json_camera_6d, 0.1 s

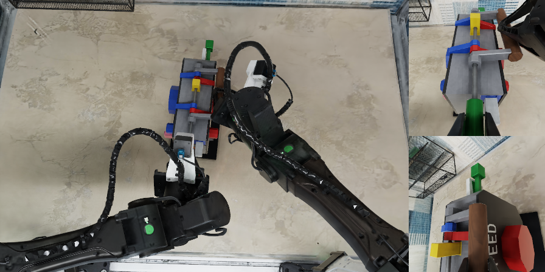R 35 -88 837, -40 -54 74, 75 27 60, 18. L -35 39 797, 10 -68 72, 99 10 -4, 16. Camera 1002, 1 -30 -95
{"right": {"position": [0.035, -0.088, 0.837], "rotation": [0.525, -0.795, -0.303, 0.753, 0.269, 0.600], "gripper": 0.018}, "left": {"position": [-0.035, 0.039, 0.797], "rotation": [0.049, -0.723, -0.689, 0.994, 0.104, -0.038], "gripper": 0.016}}

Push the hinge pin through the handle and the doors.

{"right": {"position": [0.035, -0.088, 0.837], "rotation": [0.525, -0.795, -0.303, 0.753, 0.269, 0.600], "gripper": 0.000}, "left": {"position": [-0.033, 0.030, 0.802], "rotation": [0.063, -0.721, -0.690, 0.994, 0.111, -0.024], "gripper": 0.014}}
